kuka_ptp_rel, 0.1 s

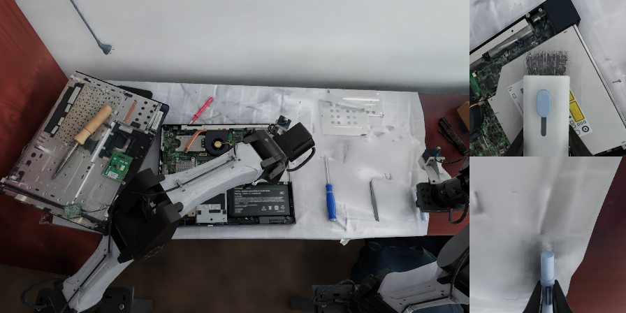R joints -40 97 57 -46 -3 -40, 230 -496 24, 8 -1 -100, 0 -100 1, 12. L joints -56 136 116 -55 -17 -26, 332 -91 42, 38 -2 -92, -44 -88 -16, 39. Camera 4 5 852, 39 -4 -92, -1 -100 4

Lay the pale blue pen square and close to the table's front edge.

R: PTP_REL {A1 0.06, A2 -0.01, A3 -0.04, A4 0.06, A5 0.06, A6 0.10}
R: GRIP(7.8)
L: PTP_REL {A1 0.01, A2 -0.02, A3 -0.05, A4 0.06, A5 0.03, A6 0.10}
L: GRIP(35.5)
